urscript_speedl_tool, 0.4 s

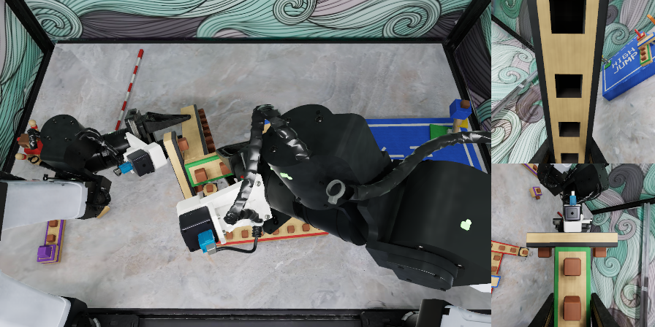R -21 381 193, -64 57 52, -24 -79 57, 35. L -104 503 325, 95 -7 30, 24 79 -57, 31. Camera 717, 0 89 45, 100 0 0

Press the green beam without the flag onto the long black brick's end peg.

speedl(in_tool([-0.001, -0.001, -0.020, -0.01, 0.01, 0.01]), a=5) # right
rq_move(114) # right
speedl(in_tool([0.001, 0.004, 0.000, -0.02, 0.01, -0.01]), a=5) # left
rq_move(207) # left
